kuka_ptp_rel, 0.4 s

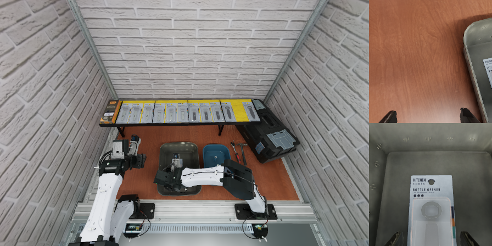R joints 77 122 85 -40 40 70, 202 98 53, 66 2 -75, 4 -100 1, 60. L joints 4 46 42 -52 8 10, 225 296 161, 56 -11 -82, -18 -98 1, 60. Camera -124 61 886, 63 -1 -78, 0 -100 1

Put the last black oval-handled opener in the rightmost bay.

R: PTP_REL {A1 0.14, A2 0.19, A3 -0.39, A4 0.58, A5 -0.05, A6 0.13}
R: GRIP(59.2)
L: PTP_REL {A1 0.00, A2 -0.01, A3 0.00, A4 0.12, A5 0.00, A6 0.00}
L: GRIP(59.4)
